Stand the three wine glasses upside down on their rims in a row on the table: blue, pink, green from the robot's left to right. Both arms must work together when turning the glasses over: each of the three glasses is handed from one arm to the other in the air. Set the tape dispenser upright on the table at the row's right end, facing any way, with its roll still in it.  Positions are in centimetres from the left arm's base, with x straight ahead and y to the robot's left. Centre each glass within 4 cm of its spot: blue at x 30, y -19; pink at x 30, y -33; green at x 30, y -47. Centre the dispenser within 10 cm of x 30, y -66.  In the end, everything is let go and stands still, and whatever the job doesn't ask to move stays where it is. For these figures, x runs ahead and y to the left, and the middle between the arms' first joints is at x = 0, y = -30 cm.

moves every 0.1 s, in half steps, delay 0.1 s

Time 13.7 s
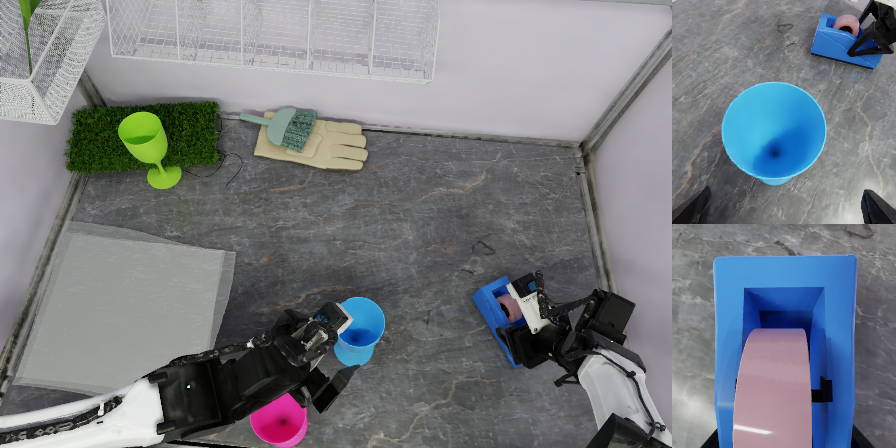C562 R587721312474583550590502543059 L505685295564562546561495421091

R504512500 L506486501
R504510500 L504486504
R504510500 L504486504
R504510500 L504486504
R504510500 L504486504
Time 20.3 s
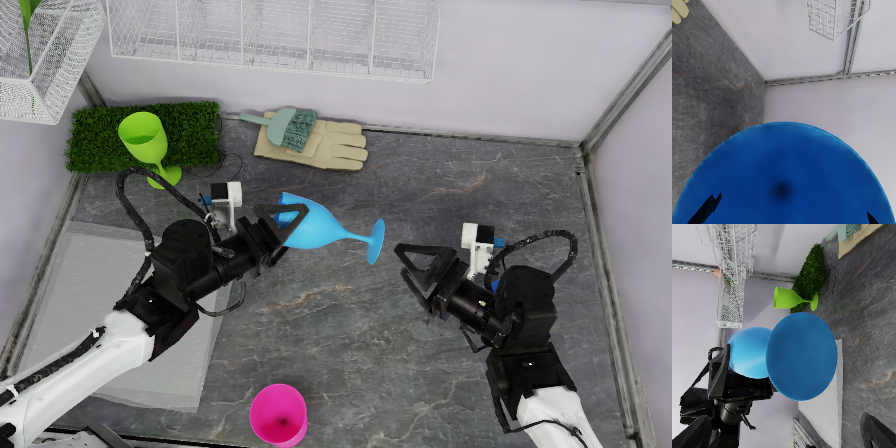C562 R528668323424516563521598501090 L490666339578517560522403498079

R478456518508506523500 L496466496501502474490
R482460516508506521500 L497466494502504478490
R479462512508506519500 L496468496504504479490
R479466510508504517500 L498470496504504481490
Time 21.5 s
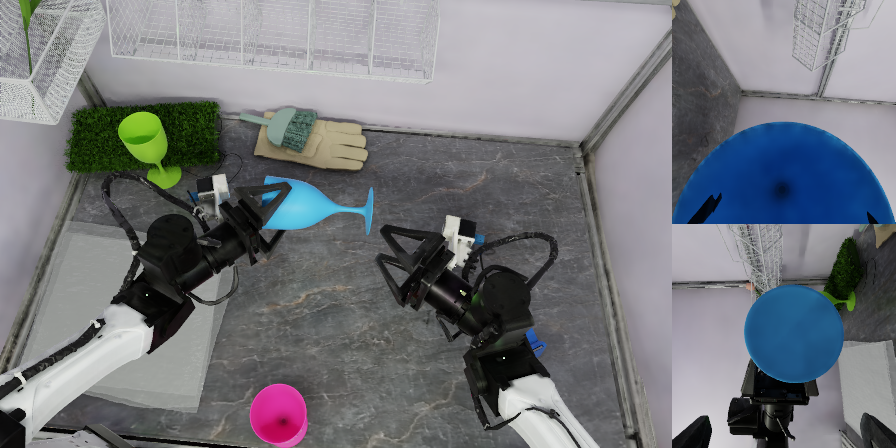C562 R521662326425502566501600497090 L486663344576507565504400506079

R494484501510502503500 L506482483510506495490
R494486501508502501500 L506482483510506495490
R496488500508500501500 L505482485508506495490
R498492502 L505480487508506495490
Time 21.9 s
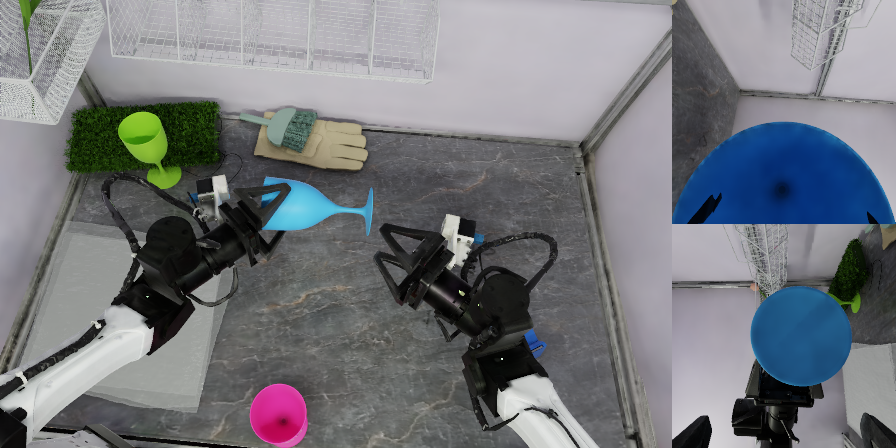C562 R520661326425500566500600499090 L486663344576506564503400506079

R500494502 L503482490506504497490
L503486492
L499490494
L498494498
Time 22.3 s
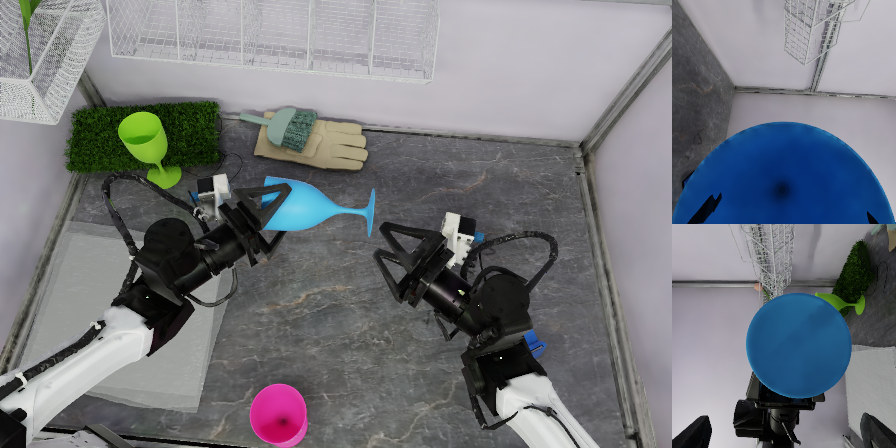C562 R520660327425498566499600502090 L487661343578503563502400503079

hold
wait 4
R495502509498500500500
R490504519496500500500
R484506536492498501500
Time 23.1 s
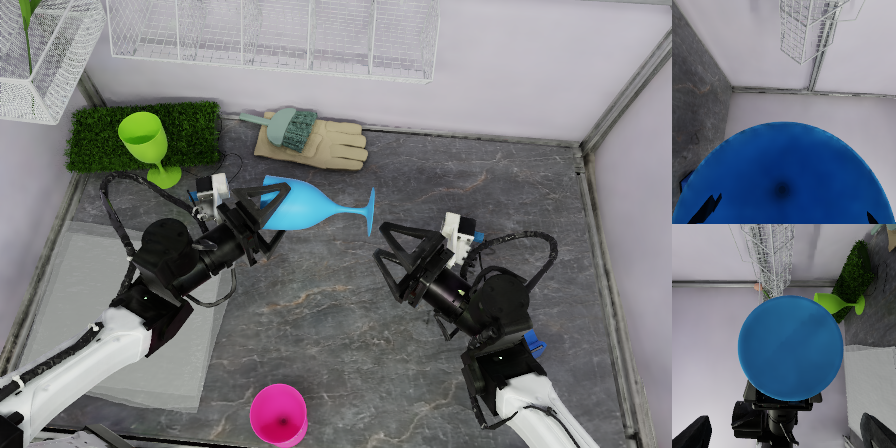C562 R520660327425499566499600502090 L487660343578502563501400502079

R479498544492498501500
R480486540
R483484532
R487490530
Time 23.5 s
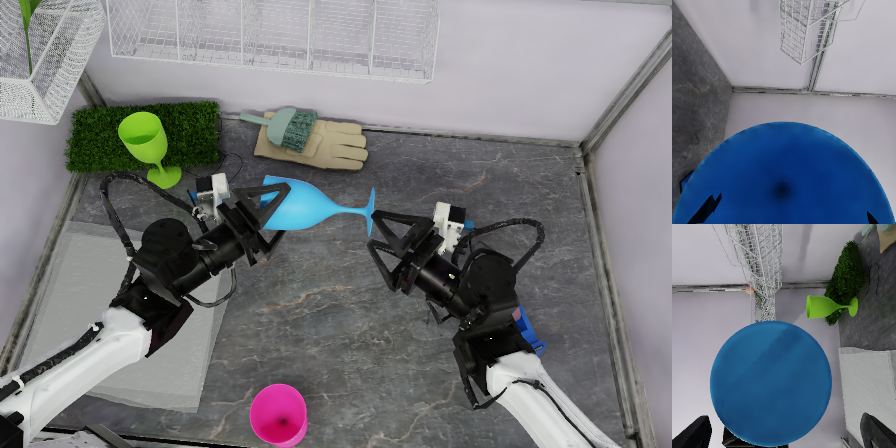C562 R518662333425502566501600497090 L487660343578502563501400502079

R491490529496500504500
R491488525
R492486521
R494486521
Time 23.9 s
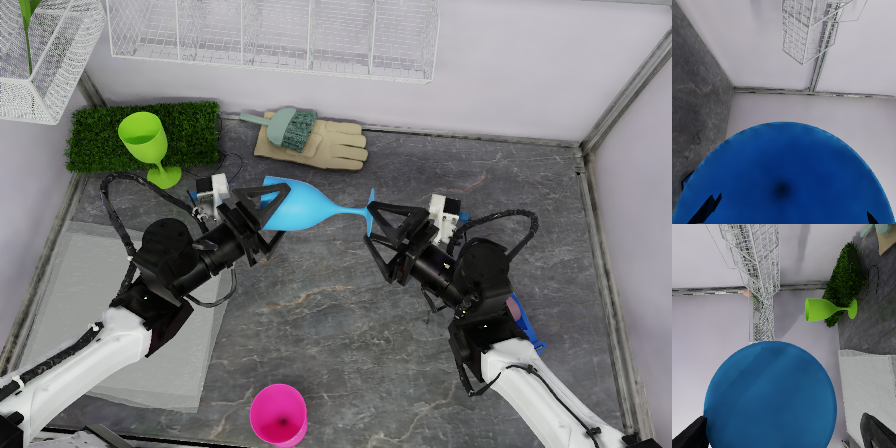C562 R516663337425503566501600496090 L487660343578503563502400503079

R494486523
R494486523498500502500
R496486517
R497486510
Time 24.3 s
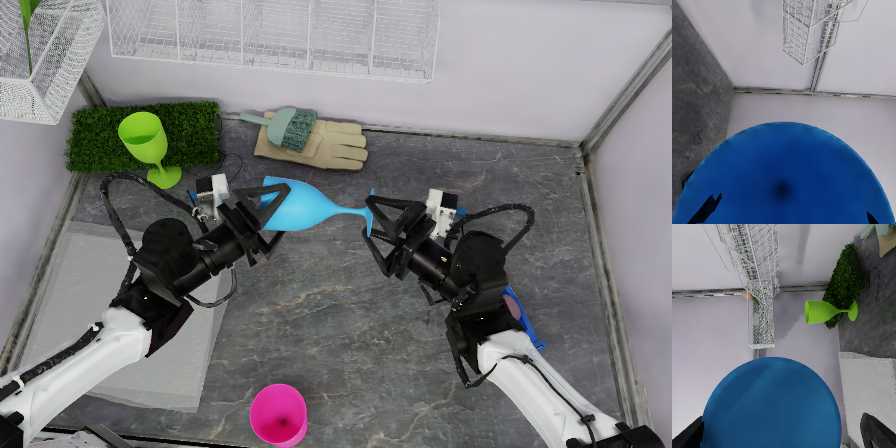C562 R516663339425503566501600496090 L487661343578503563502400503079

R497490508
R499494506
R499494506
hold
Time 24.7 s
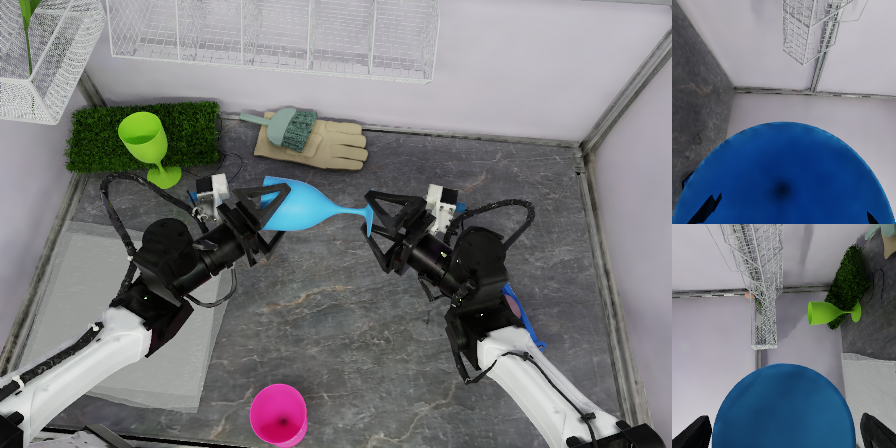C562 R516662340425503566500600496090 L487661343578503563502400503079

hold
hold
hold
hold
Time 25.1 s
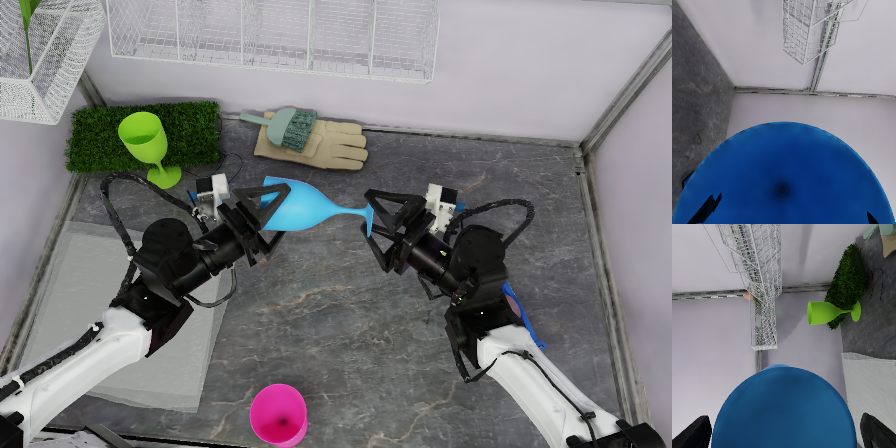C562 R515662340425503566500600495090 L487661343578503563502400503079

hold
R500498500502500500474
R500498500502500500474
R500500500500500500486
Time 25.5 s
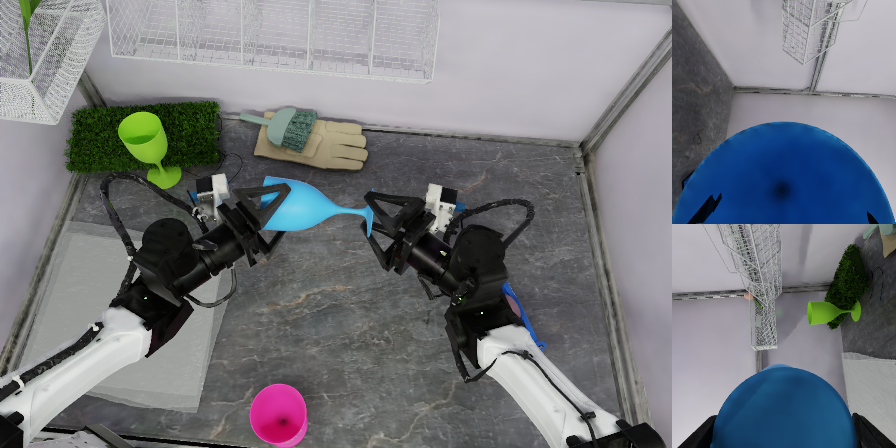C562 R515662340425503566500600494078 L487660343578503563502400503079

R500500500500500500490
R500500500500500500490
R500500500500500500490
L500498500500500498514
L500498500500500498513
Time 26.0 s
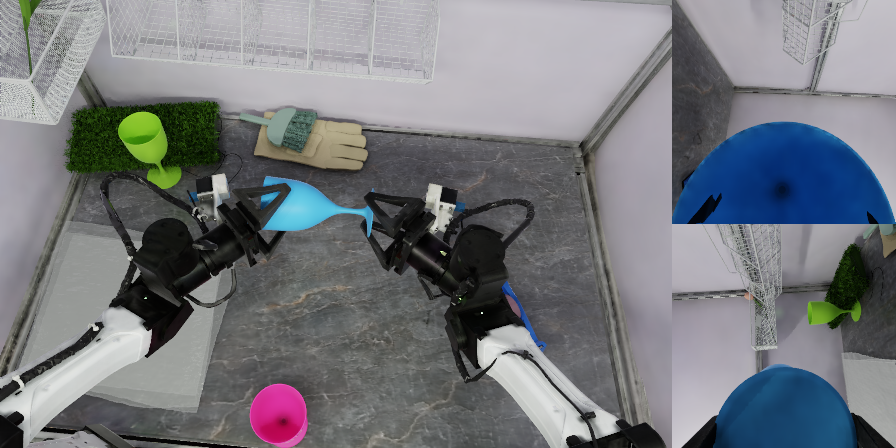C562 R515662340425503566500600494075 L487660343578503563502400503079

L500500500500500498510
L500506500
L500506500
L500506500
L491504493
L485504488500498500500
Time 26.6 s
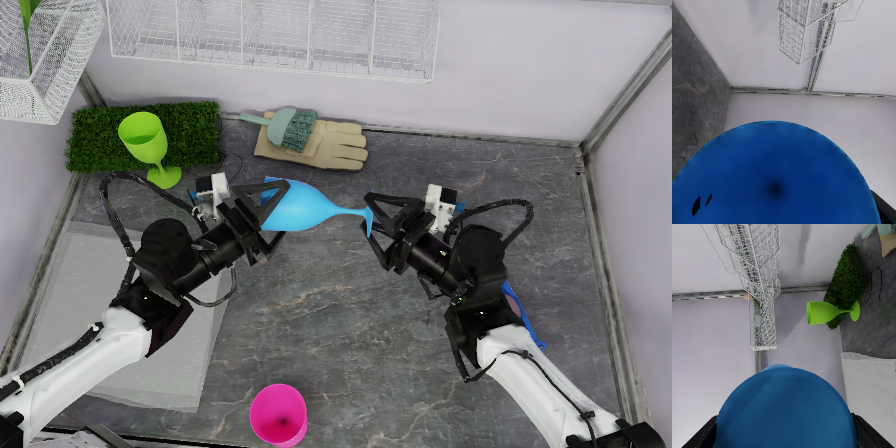C562 R515662340425504566500600494075 L487660343578502563501400502091

L463506470502494500500
R500496500 L443504458504490500500
R496498498504500498490 L423506460507486505500
R492500497503498494490 L414506471507484511500
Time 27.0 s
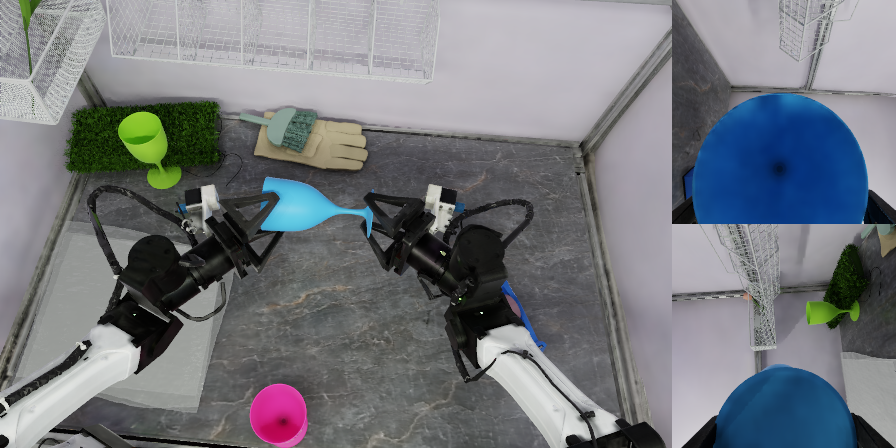C562 R515662340425504565500600494075 L481660337577500564499400500091

R479504492506496481490 L421522498507482525500
R469508489509494471490 L433542515500484538500
R456510484512492459490 L443562534495484547500
R452514481513492450490 L446568544491484553500
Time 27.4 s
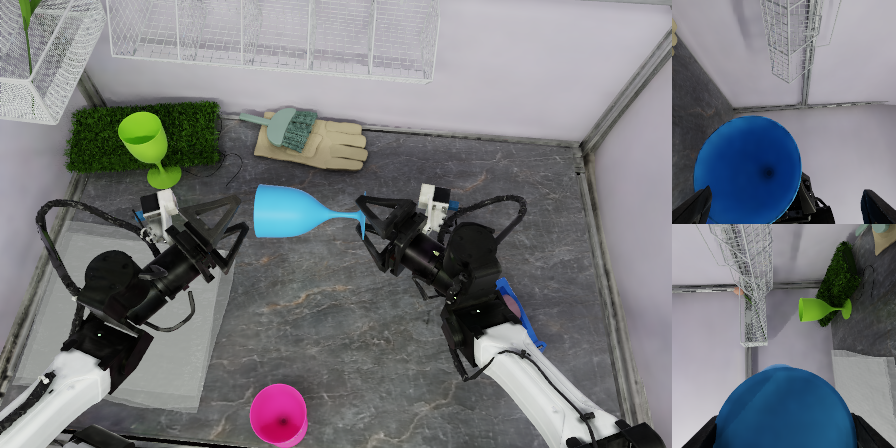C562 R512663340423509563508600495075 L468659336570500572507400493091

R452520479512492444490 L449554548496484555500
R456524479514492442490 L449550552498486555500
R460528478514494440490 L445554550496484557500
R462532480514494438490 L441558550496482557500
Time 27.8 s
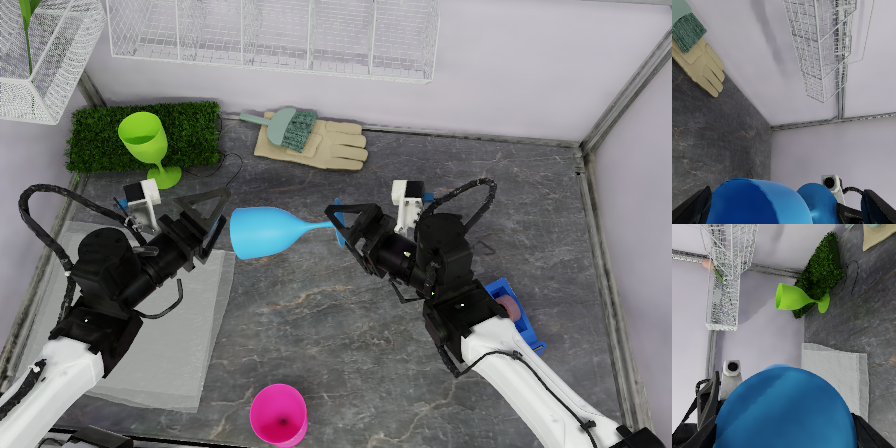C562 R503665337423524560532595503075 L461664344562514577529405494091

R460536482512494438490 L441554550496482557500
R462540484511494436490 L437552553498480557500
R464546484509494437490 L433552553498480559500
R466548483509494435490 L431550553498478559500
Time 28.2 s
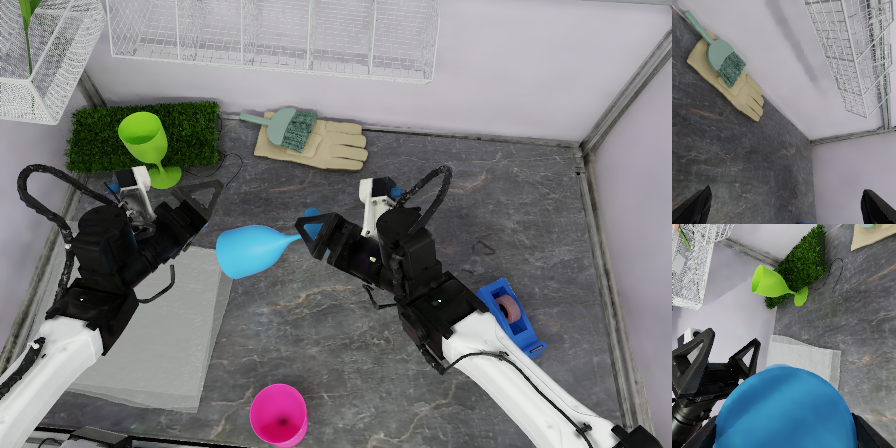C562 R494667333429540558555582512075 L453670351551527581551414496091

R466544483509494437490 L429548554498478559500
R466542485509494437490 L429546554498478559500
R468540483511494436490 L427544552498478559500
R470538485511494434490 L425544552498476559500
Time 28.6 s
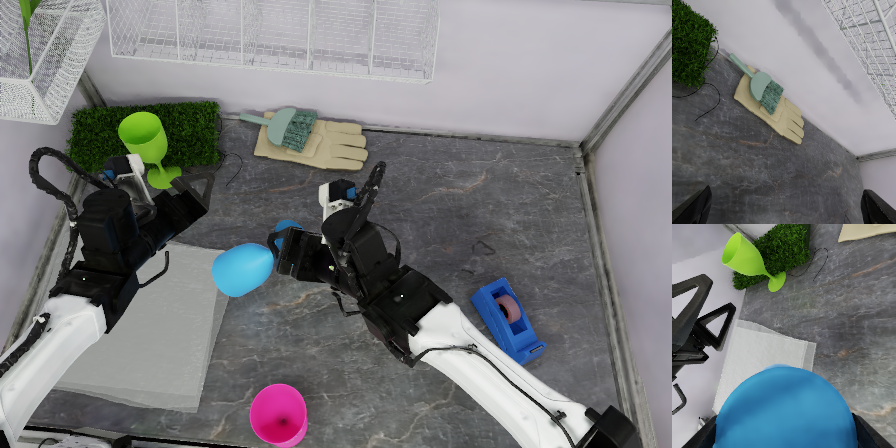C562 R485671330439555557575563519075 L445676359537536586570429500091

R474538483511494434490 L425542552498476557500
R474536485511494434490 L423542552498476557500
R478538482511494434490 L421538552498476559500
R478538484511494434490 L421530552500476558500
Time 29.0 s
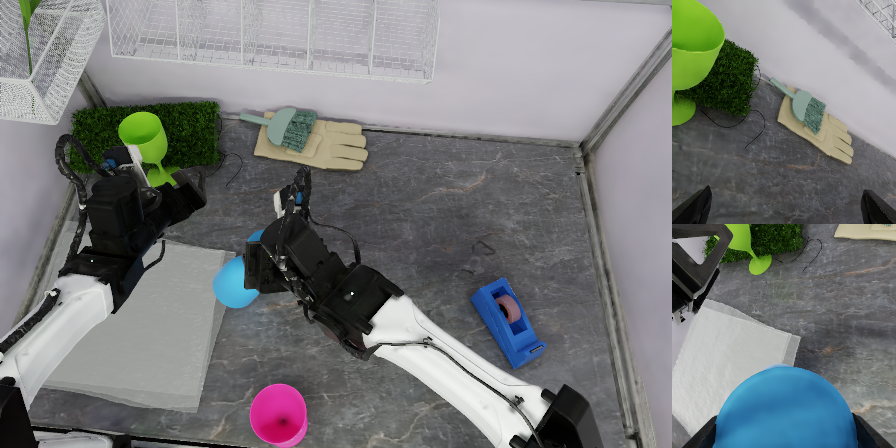C562 R476674328453567557588539528075 L437682367519543588585448507091

R486544483509496437490 L421526554502476558500
R493546487508496441490 L423522554504478556500
R509540491503500453490 L438514539503482544500
R517542494500502462490 L443512534502482540500
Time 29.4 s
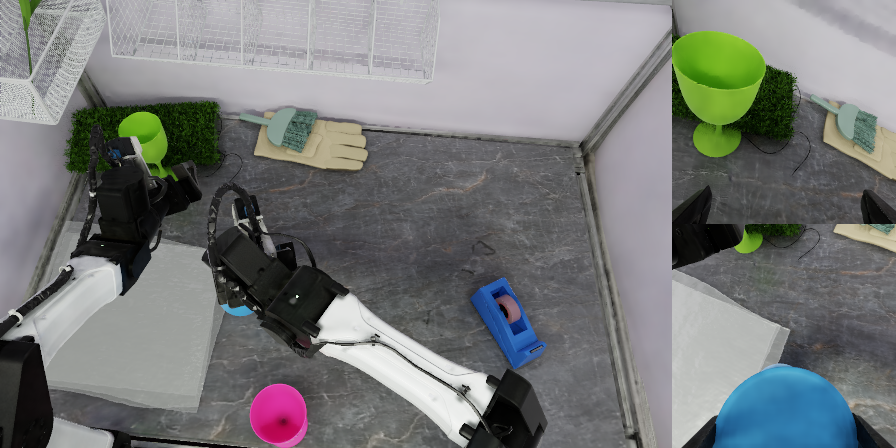C562 R469678326466573559593517533075 L429687374504544590593467513091

R522542496499502470490 L447506534502484538500
R516540496499502474490 L447508536502484536500
R512536495500500478490 L455510527499486530500
R510532495500500482490 L458510520499486526500
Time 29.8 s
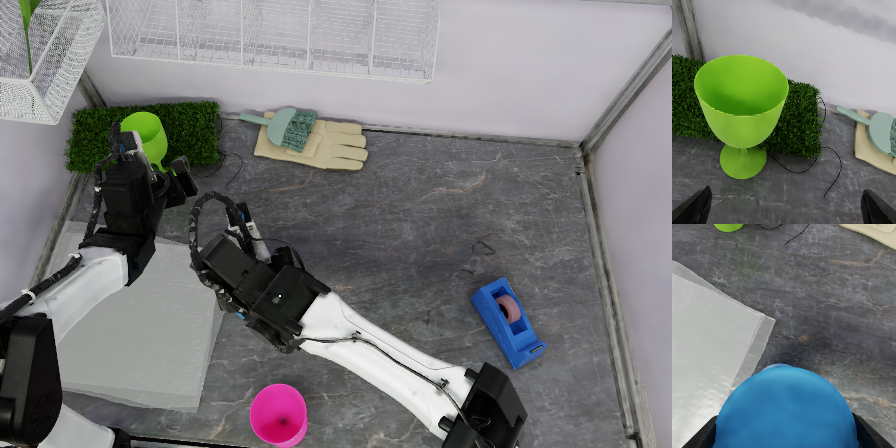C562 R470683325476578558594504533075 L423689379491542590597483517091

R510528497500500484490 L462506518499488524500
R510528499498500484490 L464506520498488522500
R510532497498500484490 L464508518498488520500
R510532497498500484490 L465510516498488518500
